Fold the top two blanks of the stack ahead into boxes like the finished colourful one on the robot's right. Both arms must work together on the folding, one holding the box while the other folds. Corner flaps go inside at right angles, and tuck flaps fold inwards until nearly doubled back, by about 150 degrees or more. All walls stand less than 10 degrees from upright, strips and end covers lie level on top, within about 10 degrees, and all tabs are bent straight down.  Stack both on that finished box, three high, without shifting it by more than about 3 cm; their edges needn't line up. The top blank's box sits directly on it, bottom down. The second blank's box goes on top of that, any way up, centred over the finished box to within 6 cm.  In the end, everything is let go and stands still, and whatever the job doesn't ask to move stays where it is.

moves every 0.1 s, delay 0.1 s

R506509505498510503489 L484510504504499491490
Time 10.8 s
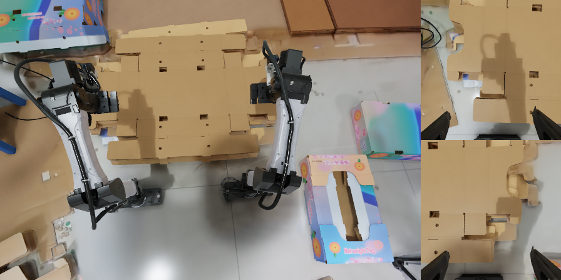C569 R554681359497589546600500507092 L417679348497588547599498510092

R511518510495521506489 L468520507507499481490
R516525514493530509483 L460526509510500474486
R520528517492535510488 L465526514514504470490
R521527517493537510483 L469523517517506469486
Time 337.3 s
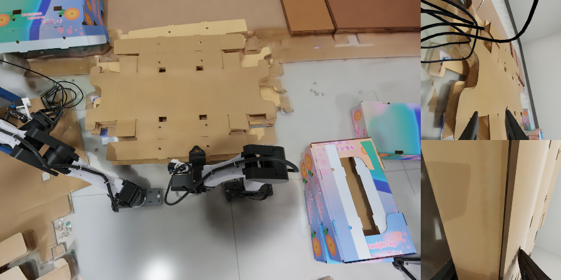C569 R494741325492556583497417556062 L365708358548528583547412503028

R505515487492500496500
R505515488492500497500
R504515486491500498500
R503515484490500498500
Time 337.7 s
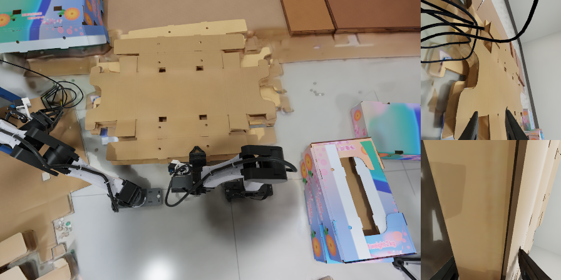C569 R494741325492554584497416554063 L365708358548528583547412503028

R503515483491500498500
R502515482490501498500
R501515481489501499500
R499515481489501500500
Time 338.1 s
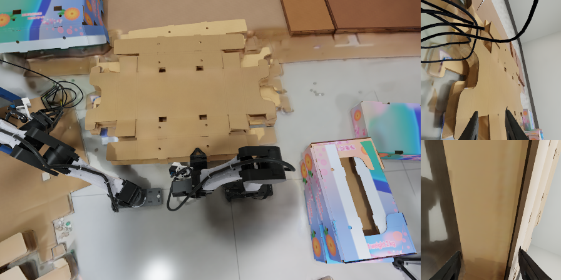C569 R495741323493553585495415553063 L365708358548528583547412503028

R499515483488501500500
R499514486488501499500
R499514487488501499500
R499514487488500498500
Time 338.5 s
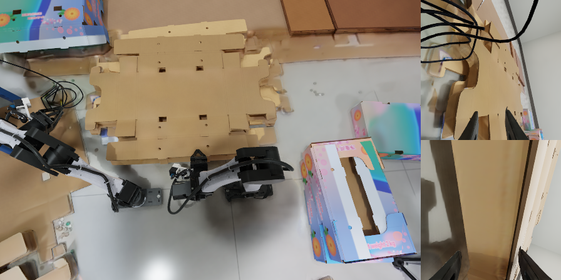C569 R496741321493552585496415552063 L365708358548528583547412503028

R499514487488500498500
R499514487488500498500
R499514488489500498500
R499514489489500498500
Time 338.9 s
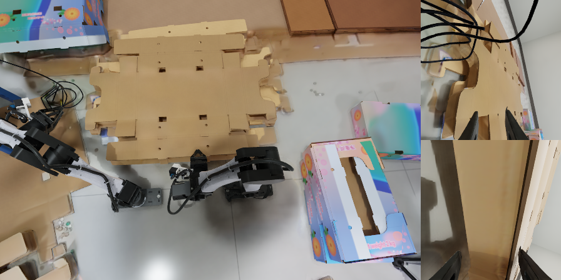C569 R496741321493553584496415553063 L365708358548528583547412503028

R500514489490500498500
R500514489490500499500
R500514490490500499500
R500514490490499499500
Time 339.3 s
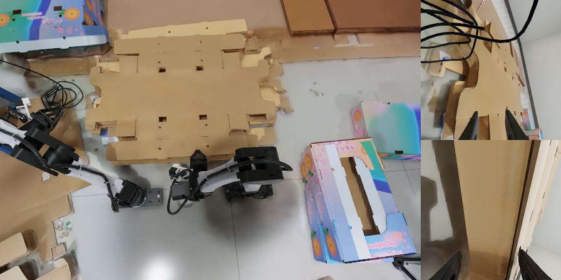C569 R496741321494553584496415553063 L365708358548528583547412503028

R500514490490499499500
R500514490490499498500
R500514490490499498500
R500514490490499499500
R500514490490499499500
R500505489490499498500
R500495488490499498500
R498487489490500500500
R496479494493500503500
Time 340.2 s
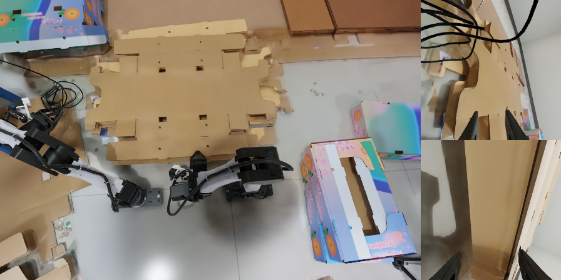C569 R496740319495558582492418557063 L365708358548528583547412503028

R493474504497501505484
R489468512501501505484
R490472516503500504487
R494478519505500503494
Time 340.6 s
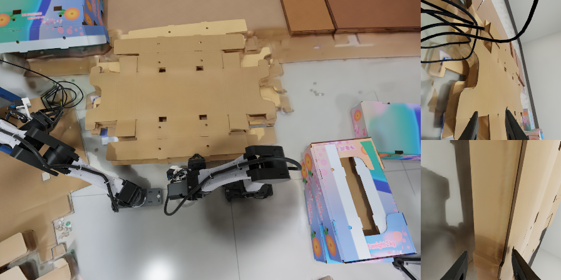C569 R494737317495565575493424565046 L365708358548528583547412503028

R497482519506500502500
R496483519506500502500
R496483519506500503500
R497483517506500503500
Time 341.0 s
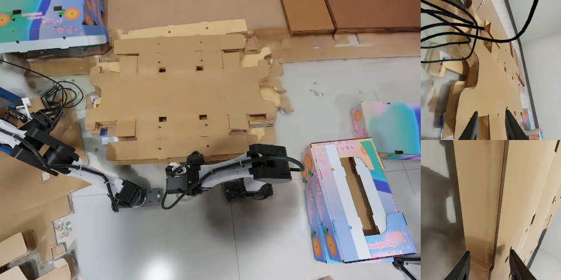C569 R493736320495566575491425566042 L365708358548528583547412503028

R499484515506501503500
R500485513506501503500
R500485512507501504500
R500485511507502504500
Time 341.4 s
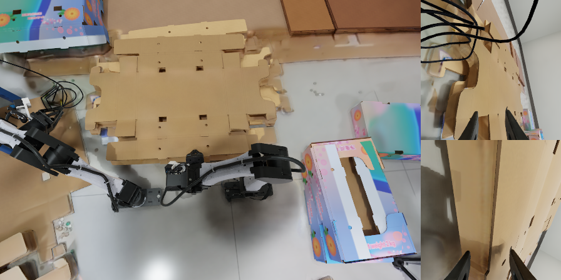C569 R493735321495567574490425566042 L365708358548528583547412503028

R501485512507502503500
R501487511506502502500
R500490508505501502500
R499494504504500501500
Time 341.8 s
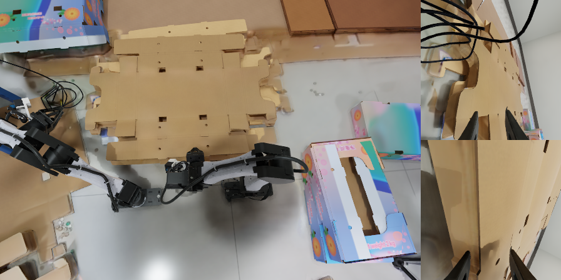C569 R493733323494564576493423564042 L365708358548528583547412503028

R499496503
R499496503
R499496502
R499496502
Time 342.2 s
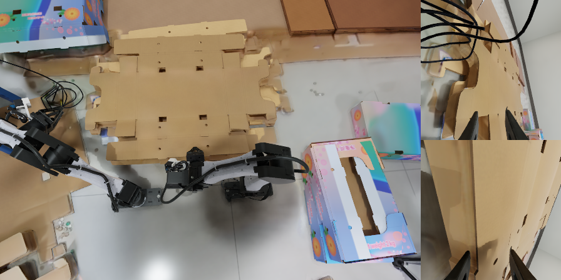C569 R493732323494564577493423563042 L365708358548528583547412503028

R499497502
R500497502
R500497502
R500497502
R500497502
R500497502
R500497502
R500497502
R500498502
R500498502
R500498502
R500498502
R500498502
R500498502
R500498502
R500497503
R500495505
R500494507
R500492508
R500491509
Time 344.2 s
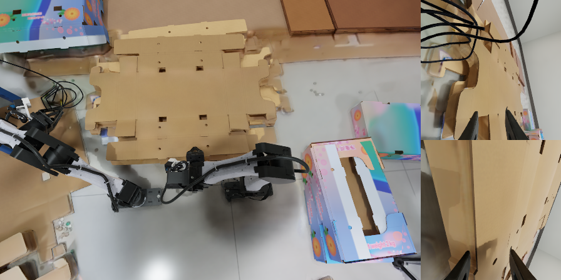C569 R493732323494564577492423563042 L365708358548528583547412503028

R500489510
R500488511503501500500
R499486513503501501500
R499484514504502501500
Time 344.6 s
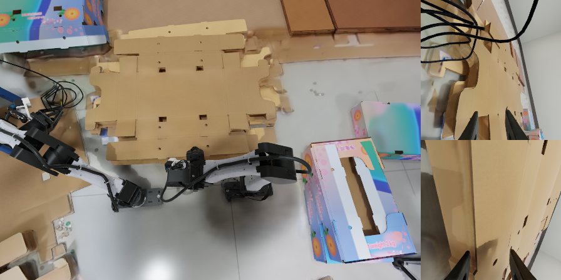C569 R493732323493566575492425565043 L365708358548528583547412503028

R499483515505502500500
R499483514506502500500
R499483514506502500500
R499483514507502501500
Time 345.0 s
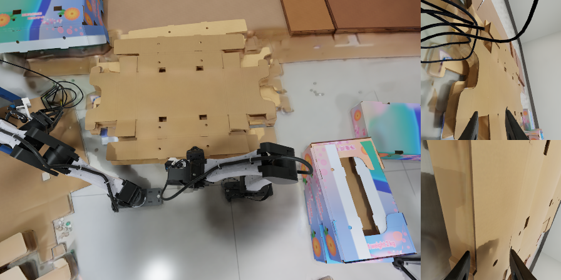C569 R493732323493567574492426567043 L365708358548528583547412503028

R499483514507502501500
R499483514507503501500
R499483514507503501500
R499483514507503501500
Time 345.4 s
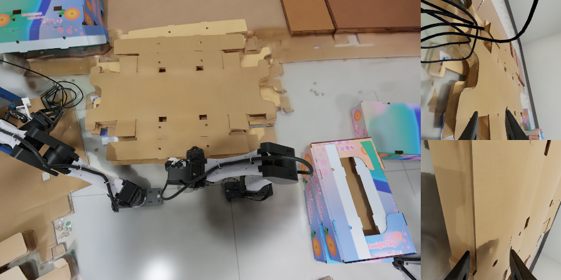C569 R493732323492568573491426567043 L365708358548528583547412503028

R499483514507503501500
R499483514507503501500
R499483514507503501500
R499483514507503501500
R499483514507503501500
R499483514507503501500
R499483514507503501500
R499483514507503501500
R500500500500500500500
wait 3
R500492495
R499484489
R498485490
R496494491496500502500
R497505489492500501500
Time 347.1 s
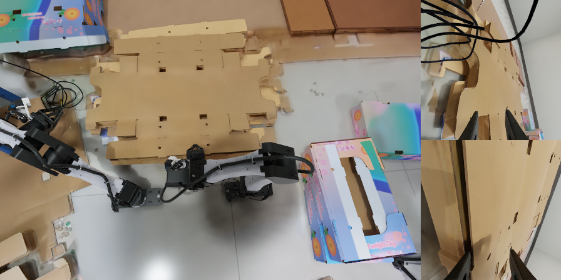C569 R493726324493561579493421560042 L365708358548528583547412503028

R499511487490499498500
R499513486489498498500
R499514486488498497500
R499515486488498497500
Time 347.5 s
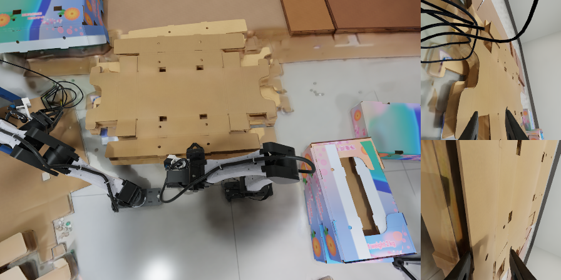C569 R493724324493559581495419558042 L365708358548528583547412503028

R499515487488498498500
R499515489490498498500
R500513491491499498500
R501510493493499498500
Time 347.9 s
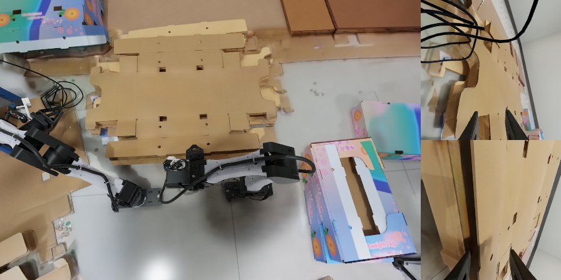C569 R492726322492563577494422563042 L365708358548528583547412503028

R500507495495499498500
R500504498
hold
hold
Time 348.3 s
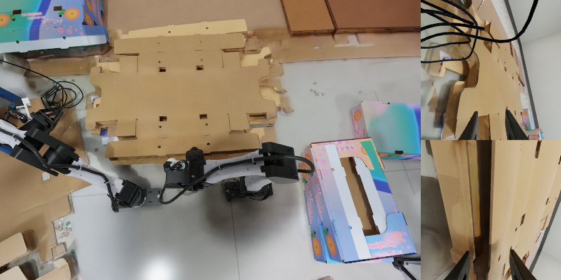C569 R492728321492567574493426567042 L365708358548528583547412503028

hold
hold
hold
R509499502508501501500
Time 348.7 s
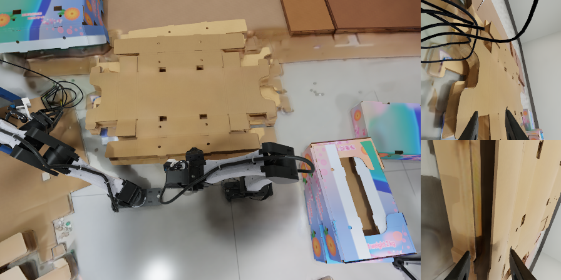C569 R492728321492568573492426567042 L365708358548528583547412503028

R517499503514502502500
R526499504520503503500
R530498507522504504500
R526494514519504507500
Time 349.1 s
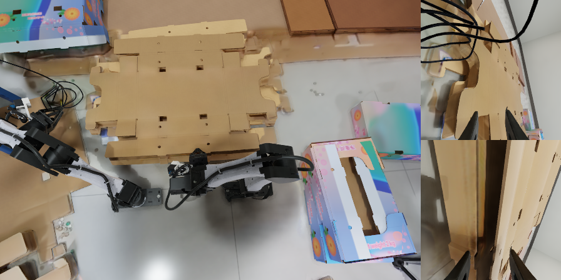C569 R497729320494559581489419558042 L365708358548528583547412503028

R523492519515504508500
R521491524511503506500
R519493527507502504500
R515496525502500499491
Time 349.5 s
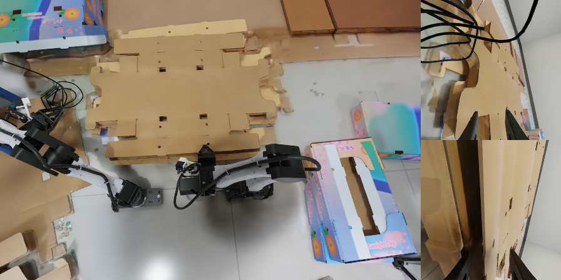C569 R503728326493548587499413548042 L365708358548528583547412503028

R512500521498498494491
R508505517494496491488
R506509515491496491492
R505509508493496492500
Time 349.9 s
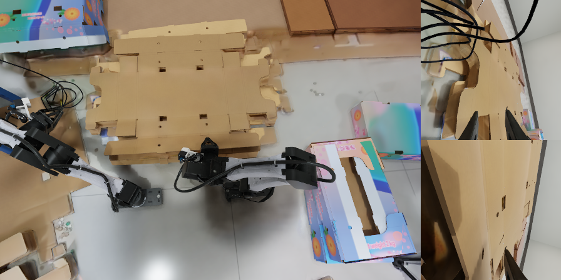C569 R505726333493550586502414550028 L365708358548528583547412503028

R503508502495496494500
R501506499498497498500
R501504500
R502503500500500501474
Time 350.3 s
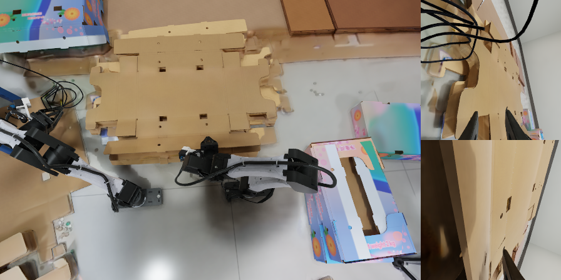C569 R506728334494555583494416554026 L365708358548528583547412503028

R503503500500500501474
R503503500500500500493
R503503500
R502502500
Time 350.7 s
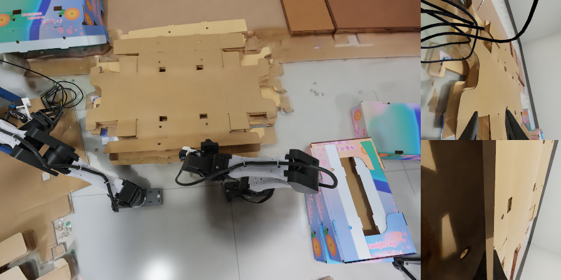C569 R506728334493555583496416555003 L365708358548528583547412503028

R502501500
R502501500
R502501500
R502495500 L500512500498502500500
R501490500 L499524500496504499500
R501485500 L498533501495505499500
